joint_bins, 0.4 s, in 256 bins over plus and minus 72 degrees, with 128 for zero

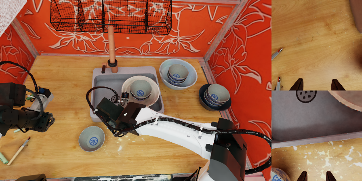R joints 59 104 80 -48 18 63, 251 20 105, 42 10 -90, -7 -99 -14, 26. L joints 5 63 52 -58 7 19, 239 306 145, 37 -9 -93, -25 -97 0, 39. Camera 0 0 717, 56 -7 -83, -3 -100 7

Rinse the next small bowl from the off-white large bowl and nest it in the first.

111 124 127 130 121 111 91 128 128 128 128 128 128 105
